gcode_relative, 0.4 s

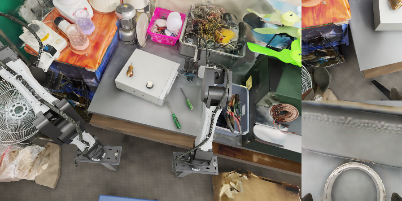R 584 -238 37, 76 0 -65, 0 -100 0, 92. L 236 387 282, 53 -21 -82, -34 -94 2, 92. Camera -156 -18 884, 47 3 -88, 9 -100 2

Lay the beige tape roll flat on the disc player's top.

T1 G91 G1 X0.3 Y0.0 Z-11.2 A-0.4 B-0.2 C0.0 S92.9
T2 G91 G1 X0.0 Y0.0 Z0.0 A0.0 B0.0 C0.0 S92.9
